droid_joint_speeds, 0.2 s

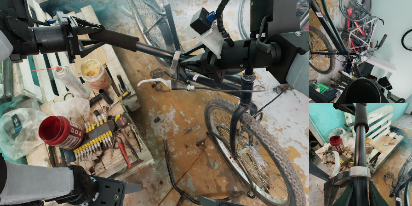R joints 16 92 69 -28 -52 -45, 337 3 455, 15 87 -48, 99 -17 0, 25. L joints 23 89 69 -41 64 -46, 370 226 478, 55 -74 -38, 42 -15 90, 35. Camera 58 2 827, 38 14 -91, 18 -98 -8

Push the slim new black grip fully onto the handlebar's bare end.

[0.00, 0.00, 0.00, 0.00, 0.00, 0.00, 1.00, -0.06, -0.07, -0.08, 0.12, -0.03, -0.13, 1.00]
